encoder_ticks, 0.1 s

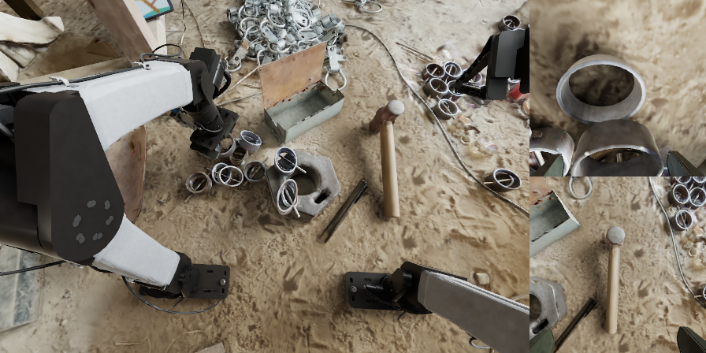R joints -12 77 98 -83 -6 -12, 280 -272 307, 49 1 -87, 2 -100 1, 92. L joints -9 102 69 -50 0 -76, 338 178 51, 13 -1 -99, 91 -39 12, 79. Camera 38 26 542, 38 6 -92, 5 -100 -4
1906,2924,3161,1109,1974,1909,92,1946,3204,2829,1481,2045,1186,79

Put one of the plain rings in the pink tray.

1906,2924,3161,1109,1974,1909,92,1933,3223,2832,1483,2043,1174,79
